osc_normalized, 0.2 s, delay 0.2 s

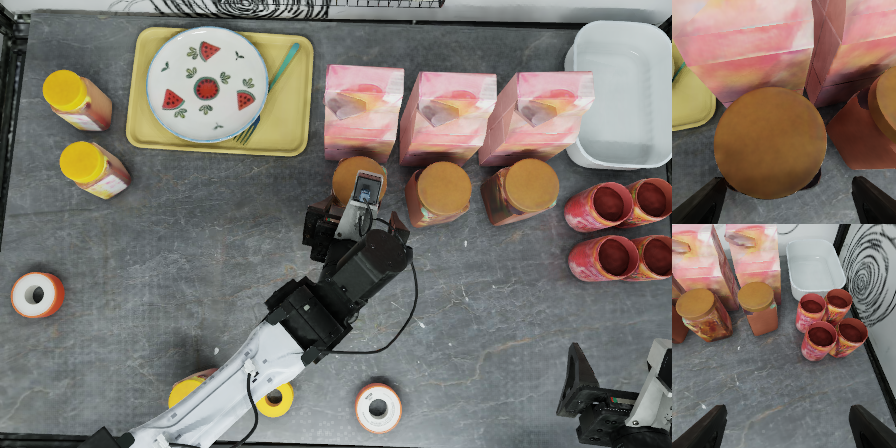R 222 -327 246, 78 -8 -62, -10 -99 -1, 89. L 411 -39 116, 74 -18 -65, -22 -97 1, 89. Camera 277 3 865, 15 -1 -99, 2 -100 1

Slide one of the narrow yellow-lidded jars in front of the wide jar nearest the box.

[0.000, 0.000, 0.000, 0.000, 0.000, 0.000, -1.00, -0.137, 0.097, 0.060, -0.022, -0.021, -0.182, -0.99]
